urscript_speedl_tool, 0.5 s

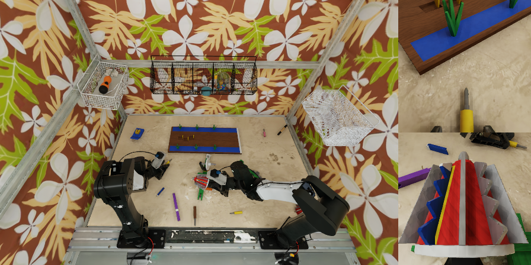R 58 804 328, -85 51 16, 19 1 98, 14. L -182 862 471, 53 47 70, 79 2 -61, 34. Camera 874, 1 78 63, 100 -1 0

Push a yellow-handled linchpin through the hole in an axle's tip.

speedl(in_tool([0.000, 0.000, 0.000, 0.00, 0.00, 0.00]), a=5) # right
rq_move(255) # right
speedl(in_tool([0.001, -0.001, 0.002, 0.00, 0.01, 0.01]), a=5) # left
rq_move(255) # left
